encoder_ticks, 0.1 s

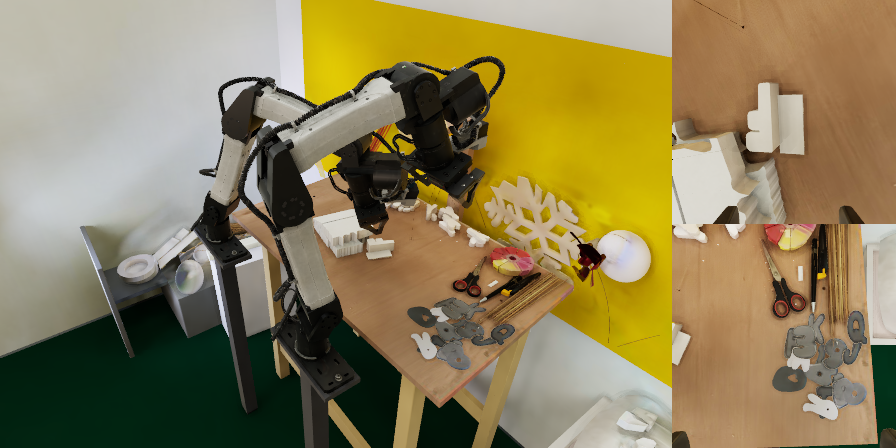R joints -13 78 98 -83 -7 -12, 281 -271 310, 46 2 -89, 2 -100 -1, 94. L joints -56 112 95 -64 -22 -25, 282 -72 129, 40 9 -91, -43 -86 -27, 49. Camera -314 -764 740, 47 68 -56, 82 -57 0
1904,2934,3164,1101,1967,1913,94,1410,3327,3131,1322,1793,1761,49

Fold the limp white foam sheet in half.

1904,2934,3164,1101,1967,1913,94,1453,3321,3105,1362,1853,1969,55
